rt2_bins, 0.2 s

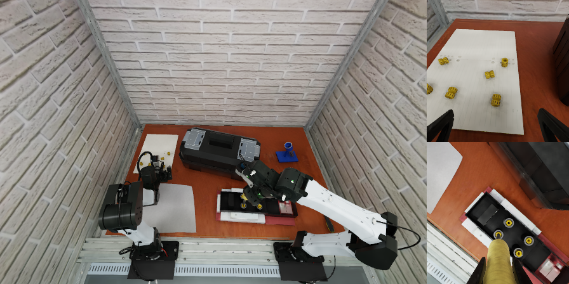R 178 -80 225, 33 27 -90, 64 -77 1, 27. L 376 344 63, 89 4 -46, 6 -100 2, 93. Camera -118 60 895, 63 0 -78, 1 -100 1

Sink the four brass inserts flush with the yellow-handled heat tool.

0 127 120 134 129 127 128 255 128 128 128 128 128 128 0
